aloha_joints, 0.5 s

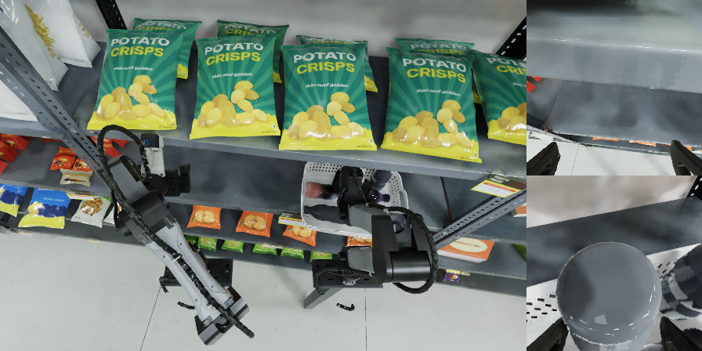R joints 3 73 14 23 24 15, 311 -284 75, 77 -37 -53, -43 -90 2, 80. L joints 41 40 66 -68 34 25, 191 271 322, 84 -2 -55, -1 -100 2, 93. Camera -182 32 928, 50 0 -86, 1 -100 0
[0.716, 0.704, 1.156, -1.181, 0.601, 0.437, 1.00, 0.048, 1.271, 0.253, 0.409, 0.419, 0.258, 0.85]

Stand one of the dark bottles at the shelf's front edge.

[0.716, 0.704, 1.156, -1.181, 0.601, 0.437, 1.00, 0.017, 1.347, 0.283, 0.498, 0.375, 0.219, 0.86]
